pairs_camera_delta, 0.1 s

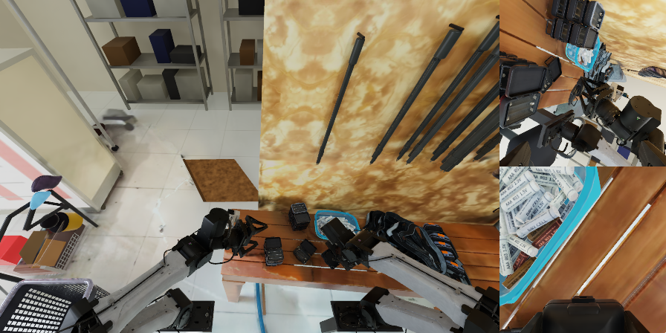R 343 321 755, 24 38 90, 54 72 -44, 61. L 32 233 676, 86 9 50, 35 -82 -45, 86. Camera 854, -2 -67 -74

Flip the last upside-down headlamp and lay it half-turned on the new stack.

R: position x=-42 y=-24 z=-8 rotation rx=+4.1 ry=-14.5 rz=+2.4 grip=-10 | L: position x=+7 y=-8 z=-17 rotation rx=+5.3 ry=+12.8 rz=-7.9 grip=+1
